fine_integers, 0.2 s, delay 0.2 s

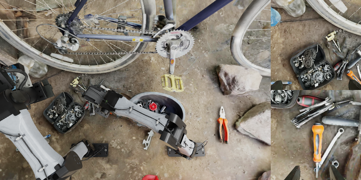R 214 174 124, 11 28 -95, 91 -41 -2, 43. L 243 405 306, 46 18 -87, 36 -93 0, 92. Camera 50 19 910, 31 -1 -95, -1 -100 1
21384,17416,12392,-24652,-15952,-3705,4304,24266,40540,30568,-29039,-5369,-7619,9220

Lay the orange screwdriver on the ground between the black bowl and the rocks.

21552,18096,10204,-24619,-16473,-3618,4366,24258,40526,30588,-29031,-5360,-7625,9220
